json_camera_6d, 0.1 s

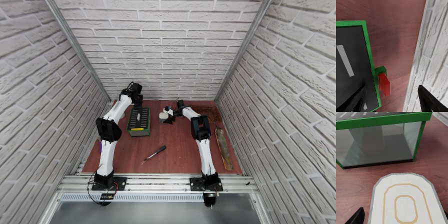R -29 52 929, -89 29 35, 0 -76 65, 94. L -238 -67 892, -1 18 98, -3 -98 18, 77. Camera 810, 1 -62 -78
{"right": {"position": [-0.029, 0.052, 0.929], "rotation": [-0.455, -0.575, -0.680, 0.000, -0.764, 0.646], "gripper": 0.094}, "left": {"position": [-0.238, -0.067, 0.892], "rotation": [-0.999, 0.032, -0.018, -0.035, -0.983, 0.178], "gripper": 0.077}}

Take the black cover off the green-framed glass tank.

{"right": {"position": [-0.013, 0.011, 0.888], "rotation": [-0.457, -0.554, -0.696, 0.011, -0.786, 0.618], "gripper": 0.094}, "left": {"position": [-0.242, -0.066, 0.845], "rotation": [-0.995, -0.094, -0.032, 0.086, -0.975, 0.206], "gripper": 0.078}}
